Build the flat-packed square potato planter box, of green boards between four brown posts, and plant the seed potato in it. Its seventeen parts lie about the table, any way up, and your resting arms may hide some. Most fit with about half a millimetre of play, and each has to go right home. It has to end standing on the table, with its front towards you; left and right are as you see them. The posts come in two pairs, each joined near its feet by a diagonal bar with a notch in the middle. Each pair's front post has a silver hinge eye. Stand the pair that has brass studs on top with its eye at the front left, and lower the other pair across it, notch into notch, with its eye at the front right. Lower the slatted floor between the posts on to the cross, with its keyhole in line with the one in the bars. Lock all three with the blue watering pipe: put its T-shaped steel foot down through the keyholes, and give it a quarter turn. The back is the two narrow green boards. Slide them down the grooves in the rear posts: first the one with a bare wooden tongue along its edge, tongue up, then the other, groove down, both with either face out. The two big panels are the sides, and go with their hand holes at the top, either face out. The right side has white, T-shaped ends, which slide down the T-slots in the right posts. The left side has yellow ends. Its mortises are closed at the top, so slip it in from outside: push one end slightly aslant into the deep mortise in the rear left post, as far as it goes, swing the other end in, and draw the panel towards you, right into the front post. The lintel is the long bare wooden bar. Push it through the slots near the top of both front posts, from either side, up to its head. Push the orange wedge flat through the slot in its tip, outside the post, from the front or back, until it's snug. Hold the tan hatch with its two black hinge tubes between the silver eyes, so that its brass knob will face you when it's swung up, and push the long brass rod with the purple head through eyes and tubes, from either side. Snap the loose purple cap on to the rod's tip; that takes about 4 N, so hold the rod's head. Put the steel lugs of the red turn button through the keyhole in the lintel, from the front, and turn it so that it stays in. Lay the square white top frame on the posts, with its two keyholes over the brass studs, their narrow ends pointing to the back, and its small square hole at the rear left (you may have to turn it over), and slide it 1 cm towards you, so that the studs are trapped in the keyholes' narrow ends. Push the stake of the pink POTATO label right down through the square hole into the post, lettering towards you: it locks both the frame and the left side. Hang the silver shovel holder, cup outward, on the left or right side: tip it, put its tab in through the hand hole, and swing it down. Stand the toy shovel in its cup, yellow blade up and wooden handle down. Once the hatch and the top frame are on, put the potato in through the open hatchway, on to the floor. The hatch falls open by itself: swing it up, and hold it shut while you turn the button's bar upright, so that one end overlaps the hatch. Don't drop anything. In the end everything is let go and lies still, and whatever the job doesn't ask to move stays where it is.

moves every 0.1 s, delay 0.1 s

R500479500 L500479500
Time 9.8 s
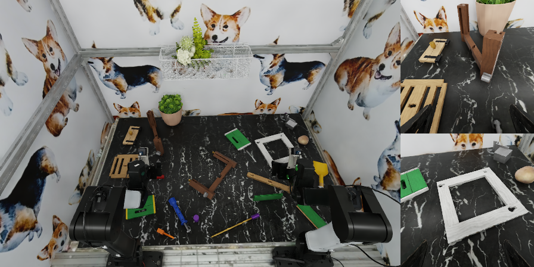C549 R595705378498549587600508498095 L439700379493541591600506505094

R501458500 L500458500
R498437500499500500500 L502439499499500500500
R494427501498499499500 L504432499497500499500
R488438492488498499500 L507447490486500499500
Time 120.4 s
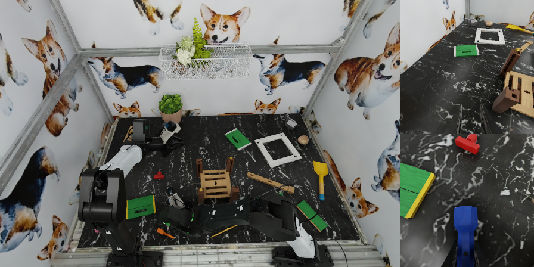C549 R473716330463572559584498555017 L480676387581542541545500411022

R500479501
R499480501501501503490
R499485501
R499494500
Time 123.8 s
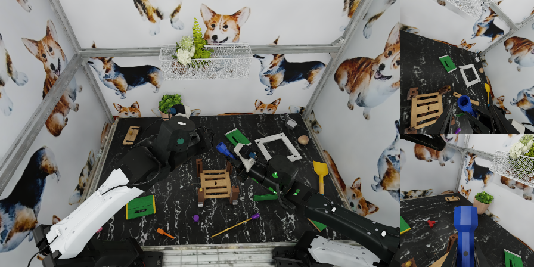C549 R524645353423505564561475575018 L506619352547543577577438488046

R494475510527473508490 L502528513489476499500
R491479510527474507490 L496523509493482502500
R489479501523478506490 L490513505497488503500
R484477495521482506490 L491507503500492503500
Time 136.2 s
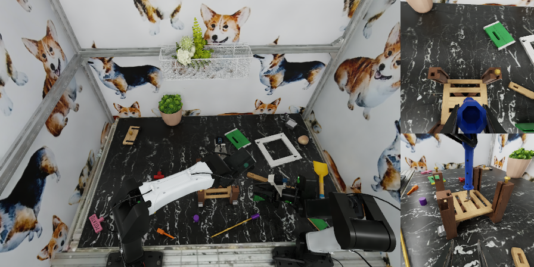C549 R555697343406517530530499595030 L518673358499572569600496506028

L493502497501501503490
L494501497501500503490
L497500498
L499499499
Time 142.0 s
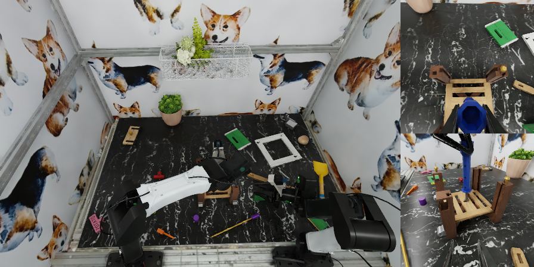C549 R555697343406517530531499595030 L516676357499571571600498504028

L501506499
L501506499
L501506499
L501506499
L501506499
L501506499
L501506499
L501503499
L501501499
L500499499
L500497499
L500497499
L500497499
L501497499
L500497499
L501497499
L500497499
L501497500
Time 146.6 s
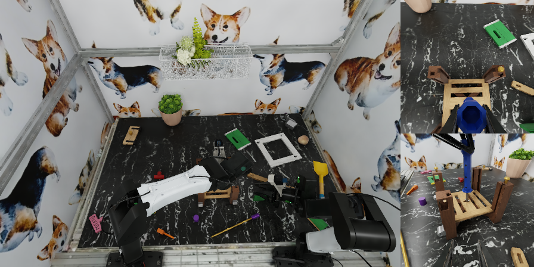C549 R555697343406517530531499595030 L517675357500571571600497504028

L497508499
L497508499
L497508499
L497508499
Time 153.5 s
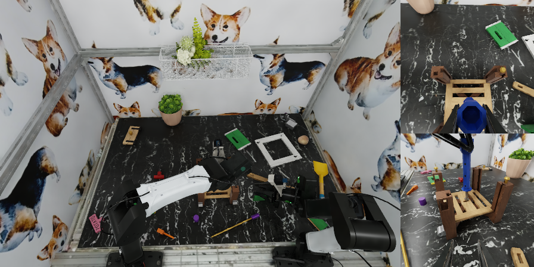C549 R555697343406517530531499595030 L516675357498570571600497505028

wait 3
L500504500
L500507499499501501490
L500509499
L501508500498501501490
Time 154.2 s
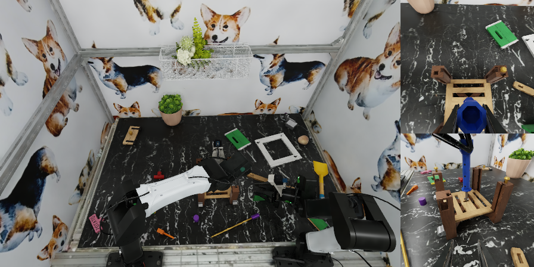C549 R555697343406517530531499595030 L516676357498571571600498505028

L502505500
L502505500
L502505499
L502505500
L502505499
L503505499
L503505499
L502505500
L502505500
L502505499
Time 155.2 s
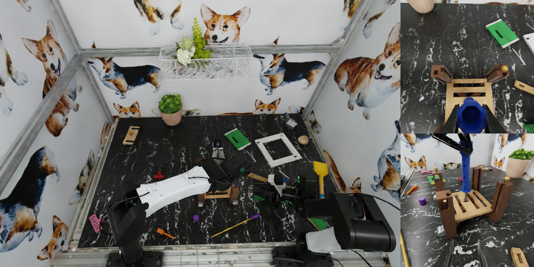C549 R555697343406517530531499595030 L516676357498571571600498504028

L502505499
L502504499
L502504499
L502504499
L501504500
L501504500
L501504499
L502504499
L501503499
L500503500
L500503500
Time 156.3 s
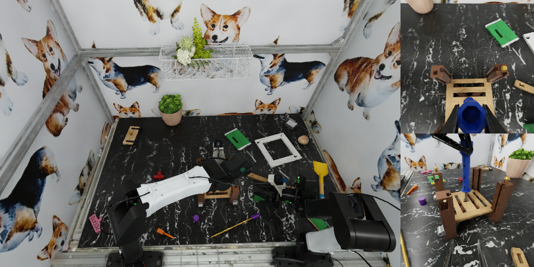C549 R555697343406517530531499595030 L516676357498571571600499504028

L500503500
L501503499
L501503499
L500503500
L500503500
L500503500
L500503499
L500500500
L500496500
L500496500
L499497500
L499497499
L499497499
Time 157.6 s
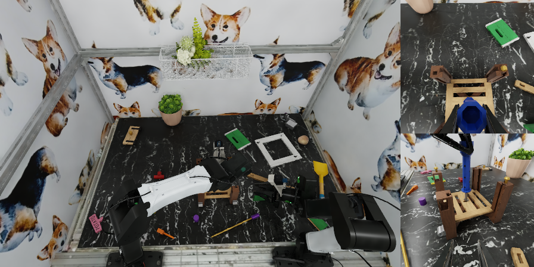C549 R555697343406517530531499595030 L516676357498571570600499504028

L500497499
L499497499
L499497499
L500497499
L500497499
L500497499
L500497499
L500497499
L499497499
L499497500
L499497500
L499497500
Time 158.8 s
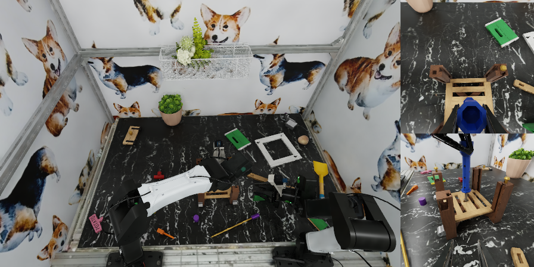C549 R555697343406517530531499595030 L516676357498571570600499504028

L498497500
L499497500
L499499500501499500490
L499501500
L499503500
L499505500
L499505500
L498505501
L498505501
L498505501
L499505500
L499505500
L499505501
L499505501
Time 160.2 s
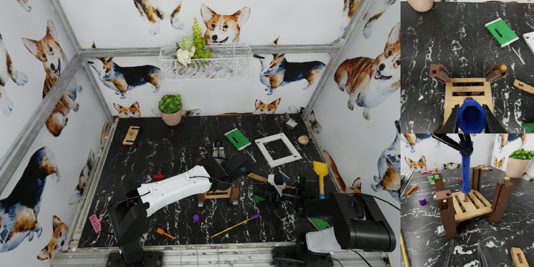C549 R555697343406517530531499595030 L516676357499571570600498504028

L499505501
L500505501
L500505501
L500505501
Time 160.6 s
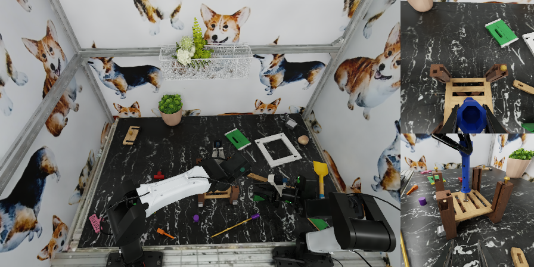C549 R555697343406517530531499595030 L516676357499571570600497504028

L500505501
L500504501
L500503501
L501502502
L501502502
L501502502
L502502501
L503502500
L503501499
L500501500
L498501501
L497501502
L497501502
L497502503
L498502503
L500504502
L502506500
L502506500
L501506500
L501506501
L500506501
L501506501
L501506501
L501505501
L500506501
L500506501
L501505501
L501505501
L501505501
L501505501
L501505501
L501503501
L501501501
L500499501
L500497501
L500497501
L500497501
L500497501
L500497501
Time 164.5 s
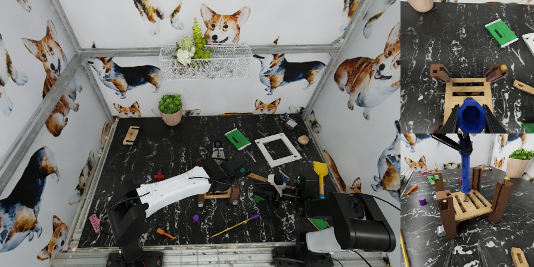C549 R555697343406517530531499595030 L516676357499571571600497504028

L500497501
L500497501
L500497500
L499497500
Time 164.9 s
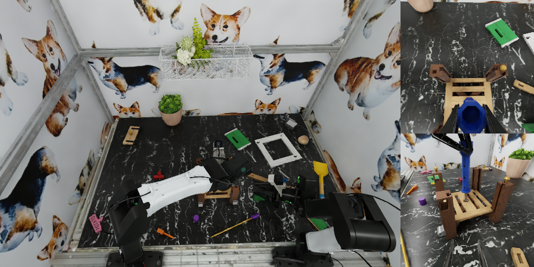C549 R555697343406517530531499595030 L516676357498571570600498504028

L499497500
L499497500
L499497500
L499497500
L499497500
L500498500
L499497500
L499496500
L499496500
L499497500
L499497500
L499497500
L499497500
L499497500
L499497500
L499497500
L499497500
L499497500
L499497500
L499497500
L499497500
L499497501
L500497501
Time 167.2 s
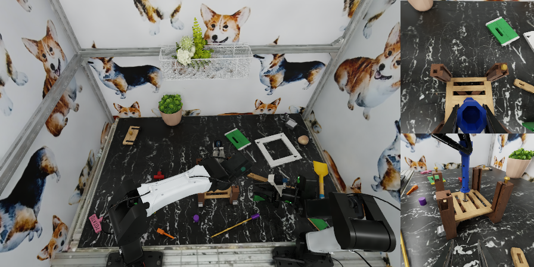C549 R555697343406517530531499595030 L516676357498572569600499504028

L500497501
L500497502
L501497502502499500490
L501497502503499499490
L501497502503499499490
L501497502503499499490
L501498502
L502499501
hold
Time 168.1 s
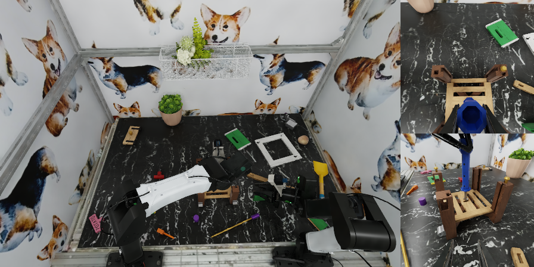C549 R555697343406517530531499595030 L516675357498571570600498504028

hold
hold
L499503500
L499503499
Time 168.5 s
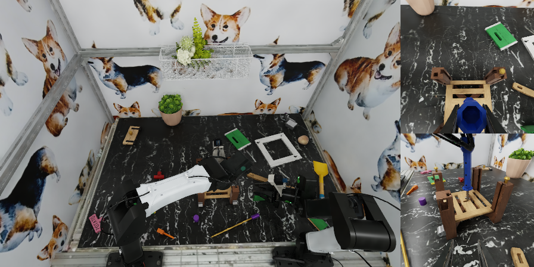C549 R555697343406517530531499595030 L516674358498570572600497505028

L499503499
L499502499
hold
hold
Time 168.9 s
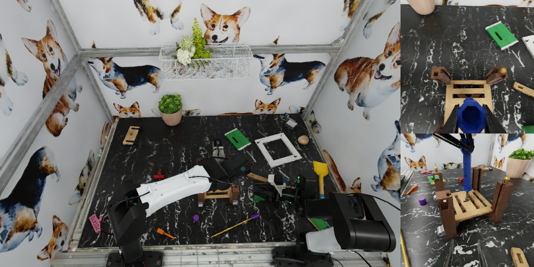C549 R555697343406517530531499595030 L516675358498570571600498505028

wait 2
L501500499499500500490
L501501498
L501501498
L501501498
L501501498
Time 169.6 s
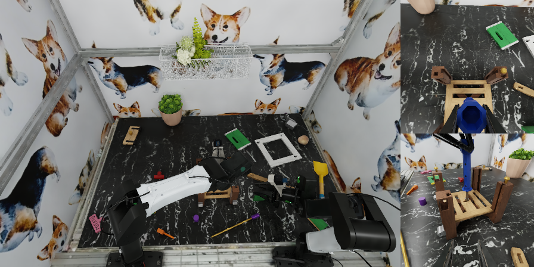C549 R555697343406517530531499595030 L516675357498570571600497506028

hold
hold
hold
hold
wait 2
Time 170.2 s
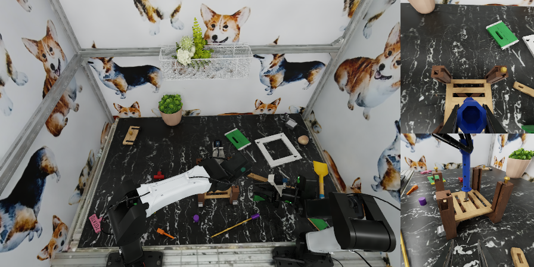C549 R555697343406517530531499595030 L516675357498570571600498506028

hold
hold
hold
hold
hold
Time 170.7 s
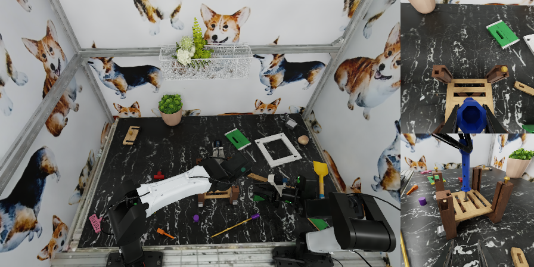C549 R555697343406517530531499595030 L516675357497570571600498506028

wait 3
L501503500
L501506500
L501508500499501500490
L501511500
L501511500
L500510500
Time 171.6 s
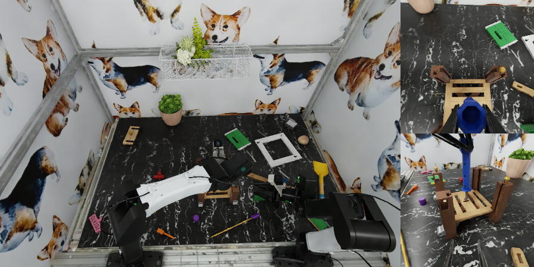C549 R555697343406517530531499595030 L516675357499570571600497505028

L499509500
L499509500
L499509500
L499509500
L499508500
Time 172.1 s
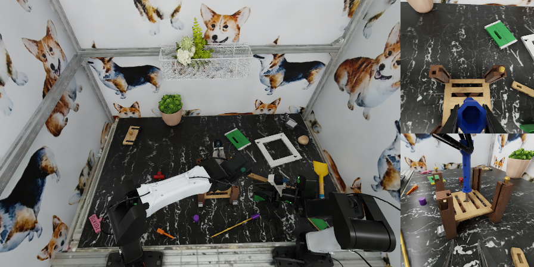C549 R555697343406517530531499595030 L517675357499570571600496505028

L499508500
L499508500
L499507499
L499507499
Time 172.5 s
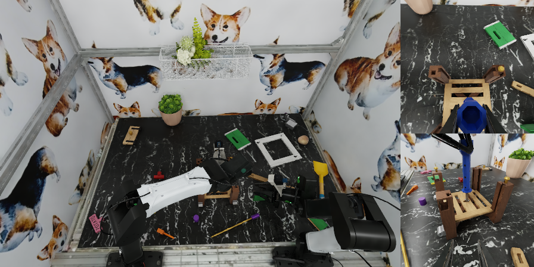C549 R555697343406517530531499595030 L517675357499570572600497504028

L499508499
L499508499
L499508499
L500508499
L500508499
L500503499
L500498499
L500494499
L500490499499500500490
L500490499
L500490499
L500490500
L500490500
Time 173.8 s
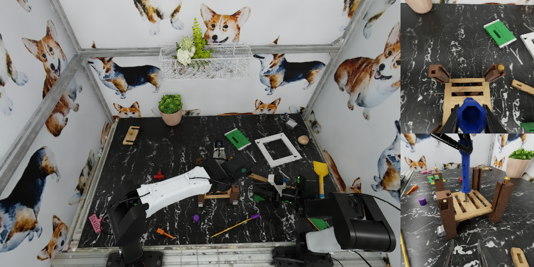C549 R555697343406517530531499595030 L517675356499571571600497504028

L500490500
L500490501
L501491501
L500494501
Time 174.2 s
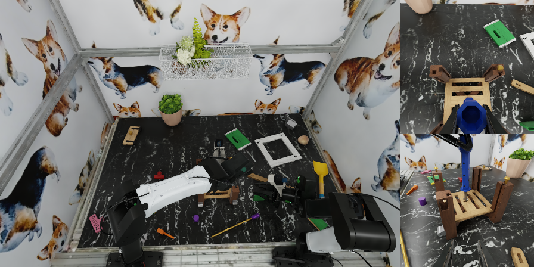C549 R555697343406517530531499595030 L517674356499571571600497503028

L500498500
hold
hold
hold
